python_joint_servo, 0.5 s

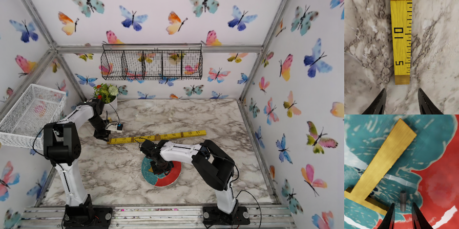R joints 56 111 72 -48 4 34, 209 -18 26, 7 1 -100, 36 -93 1, 24. L joints 2 121 94 -64 7 88, 394 300 59, -1 -11 -99, -100 -6 2, 48. Camera -121 -63 884, 63 -1 -77, -1 -100 0
right.servo_j([0.974, 1.940, 1.263, -0.835, 0.067, 0.598])
right.gripper.move(0.024)
left.servo_j([0.030, 2.107, 1.643, -1.117, 0.123, 1.531])
left.gripper.move(0.048)

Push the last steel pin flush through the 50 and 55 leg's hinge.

right.servo_j([0.974, 1.940, 1.262, -0.831, 0.067, 0.590])
right.gripper.move(0.002)
